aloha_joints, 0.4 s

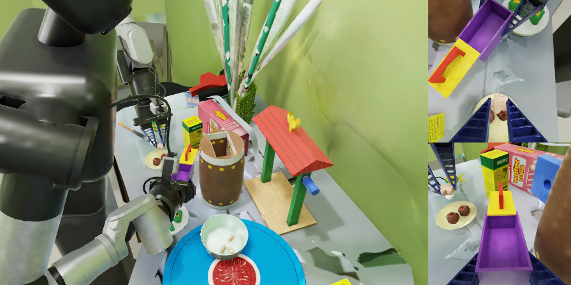R joints 14 -19 37 -115 126 -39 27, 200 90 80, 31 86 -40, 94 -35 -1, 52. L joints -54 104 -110 -135 -34 -2 16, 150 220 113, 15 -60 -79, -95 -31 5, 21. Camera 169 -611 851, 14 73 -67, 98 -19 0
[-0.938, 1.819, -1.922, -2.359, -0.596, -0.042, 0.285, 0.20, 0.248, -0.326, 0.649, -2.004, 2.204, -0.680, 0.468, 0.50]

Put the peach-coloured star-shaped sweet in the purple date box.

[-0.859, 1.588, -1.623, -2.171, -0.744, -0.355, 0.213, 0.10, 0.248, -0.326, 0.649, -2.004, 2.204, -0.680, 0.468, 0.10]
